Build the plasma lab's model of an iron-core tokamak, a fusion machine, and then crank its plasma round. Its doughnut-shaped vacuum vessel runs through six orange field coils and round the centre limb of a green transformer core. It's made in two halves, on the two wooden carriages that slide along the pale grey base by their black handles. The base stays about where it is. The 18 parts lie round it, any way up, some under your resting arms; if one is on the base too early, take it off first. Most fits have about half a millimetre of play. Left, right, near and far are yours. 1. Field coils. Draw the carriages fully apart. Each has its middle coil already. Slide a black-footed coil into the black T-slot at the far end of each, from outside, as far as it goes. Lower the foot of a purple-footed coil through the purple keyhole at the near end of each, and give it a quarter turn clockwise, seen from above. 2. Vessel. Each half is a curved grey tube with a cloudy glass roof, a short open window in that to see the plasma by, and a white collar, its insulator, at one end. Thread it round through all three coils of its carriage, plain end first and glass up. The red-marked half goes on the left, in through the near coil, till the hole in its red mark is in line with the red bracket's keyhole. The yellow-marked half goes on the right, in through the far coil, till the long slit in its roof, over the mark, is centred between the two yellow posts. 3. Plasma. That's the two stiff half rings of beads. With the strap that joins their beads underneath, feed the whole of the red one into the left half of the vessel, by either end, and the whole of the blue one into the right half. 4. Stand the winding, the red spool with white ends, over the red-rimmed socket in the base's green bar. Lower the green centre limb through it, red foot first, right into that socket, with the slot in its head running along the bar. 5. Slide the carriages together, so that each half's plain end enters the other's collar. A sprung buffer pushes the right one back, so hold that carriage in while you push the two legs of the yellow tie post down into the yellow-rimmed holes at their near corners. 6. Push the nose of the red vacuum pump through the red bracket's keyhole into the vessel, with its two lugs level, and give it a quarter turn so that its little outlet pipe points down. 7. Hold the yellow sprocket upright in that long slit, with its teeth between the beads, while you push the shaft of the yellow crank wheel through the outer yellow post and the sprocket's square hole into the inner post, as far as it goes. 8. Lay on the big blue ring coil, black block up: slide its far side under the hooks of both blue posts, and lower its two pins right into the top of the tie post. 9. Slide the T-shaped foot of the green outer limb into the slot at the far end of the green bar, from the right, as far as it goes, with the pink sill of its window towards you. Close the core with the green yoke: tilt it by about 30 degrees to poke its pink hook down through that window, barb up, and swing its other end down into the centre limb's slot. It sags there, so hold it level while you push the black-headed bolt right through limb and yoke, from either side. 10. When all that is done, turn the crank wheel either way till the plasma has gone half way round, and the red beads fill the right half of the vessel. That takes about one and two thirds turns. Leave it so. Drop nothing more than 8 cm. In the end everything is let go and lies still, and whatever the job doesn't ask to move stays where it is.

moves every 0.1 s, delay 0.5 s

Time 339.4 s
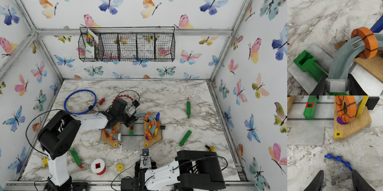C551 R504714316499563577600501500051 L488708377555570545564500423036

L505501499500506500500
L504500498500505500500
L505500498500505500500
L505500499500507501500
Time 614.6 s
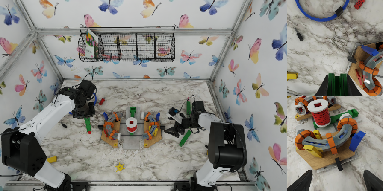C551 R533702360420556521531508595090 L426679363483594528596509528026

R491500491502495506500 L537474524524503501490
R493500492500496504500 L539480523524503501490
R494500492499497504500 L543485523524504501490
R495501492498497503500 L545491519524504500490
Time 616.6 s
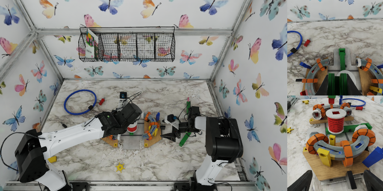C551 R527704356411544514516501599090 L477670364498559581600503500026

L509500505508498496490
L508500506507498497490
L506500507507498497490
L506498507507498497490
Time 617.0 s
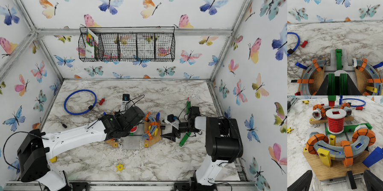C551 R527704356411544514516501599090 L480671363499556583600502500026

L505497507507498497490
L506494507507498497490
L506494507507498497490
L505495507506498497490
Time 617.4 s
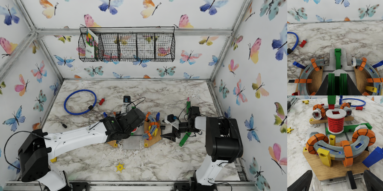C551 R527704356411544514516501599090 L480672363499555584600502500026

L505495506506498497490
L505495505505498498490
L504495504504499498490
L503496503503499498490
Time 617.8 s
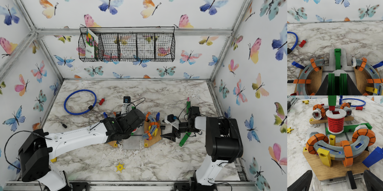C551 R527704356411544514516501599090 L481673363499554584600502500026

L502496502
L500498501
hold
hold
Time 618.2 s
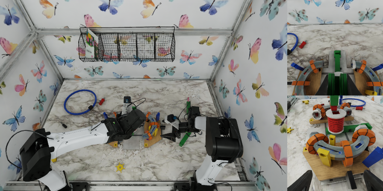C551 R527704356411544514516501599090 L481673364498551586600501501026

hold
L501503500498501500490
L501506500
L501509500
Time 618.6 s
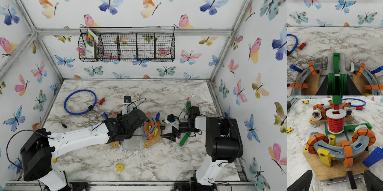C551 R527704356411544514516501599090 L482672365499549587600499502026

L502511500
L502510500
L502510501
L502510500
L502508500
L502509500
L502508501
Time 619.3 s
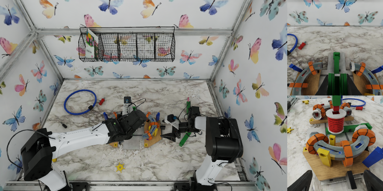C551 R527704356411544514516501599090 L482674365498550587600500502026

L502507500
L502505500
L502504500
L502503500
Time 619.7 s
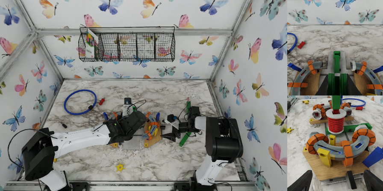C551 R527704356411544514516501599090 L482675365498550587600500502026

L502503500
L502503500
L502503500
L501502500
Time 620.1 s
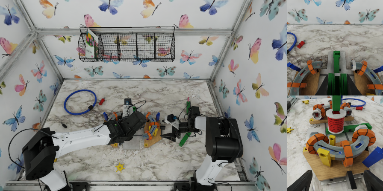C551 R527704356411544514516501599090 L482676365498550587600499502026

hold
hold
hold
hold
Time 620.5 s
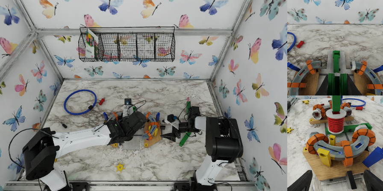C551 R527704356411544514516501599090 L482677365499550587600499502026

L500501500
L500502501
L500503501
L500504501
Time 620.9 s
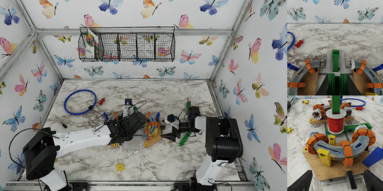C551 R527704356411544514516501599090 L483677365500551586600499501026

L500505500
L500506500
L500506500
L500507501
L500507500
L500506500
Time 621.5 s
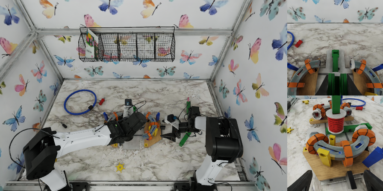C551 R527704356411544514516501599090 L483678365500551586600499501026

L500503500
hold
hold
hold
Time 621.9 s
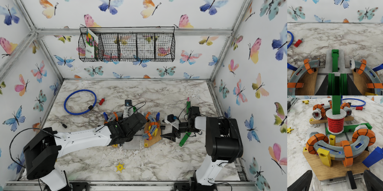C551 R527704356411544514516501599090 L483679365500550586600498501026

L500506500
L500510500
L500514500
L500514500
L500511500
L500509500
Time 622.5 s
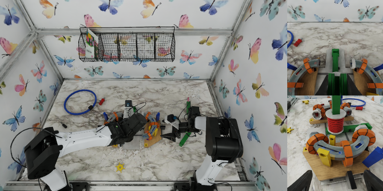C551 R527704356411544514516501599090 L483680365500551586600498501026

L500506501
L500506501
L500507501
L500508500
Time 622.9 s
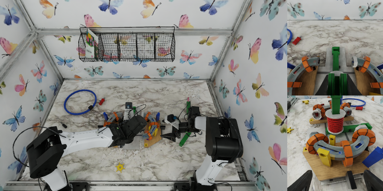C551 R527704356411544514516501599090 L482685364500551586600499501026

L500506500
L500503500
hold
hold
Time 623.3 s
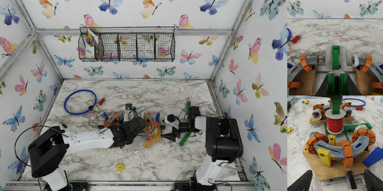C551 R527704356411544514516501599090 L483687365500551586600499501026

hold
L499501500
L499502500500499500490
L499502501
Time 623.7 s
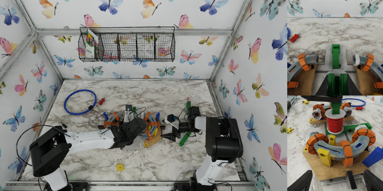C551 R527704356411544514516501599090 L483689365500551586600499501026

hold
hold
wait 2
L499500500
L499502500499499500490
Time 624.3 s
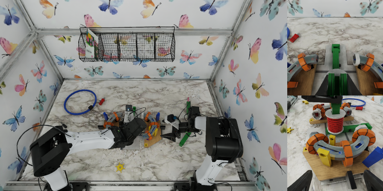C551 R527704356411544514516501599090 L483690365500551586600499501026

L499502500
L499503500
L499502500
L500503500
L500503500
L500503500
L500503500
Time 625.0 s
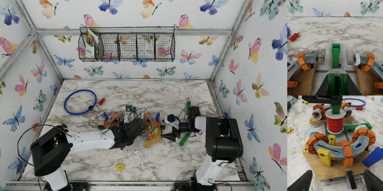C551 R527704356411544514516501599090 L483690365500551586600498501026

L500502500
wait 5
L500503500
L500504500
L500504500
L501502500
hold
hold
hold
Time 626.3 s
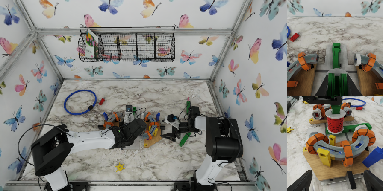C551 R527704356411544514516501599090 L482690365499551586600499502026

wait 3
L501504499
L501507499
L501509499
L500511499
L500509499
L500507499
L500504499
L500503499
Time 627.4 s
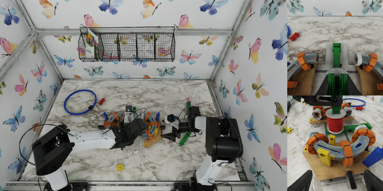C551 R527704356411544514516501599090 L482691365498551586600499502026

L500502499
hold
hold
hold
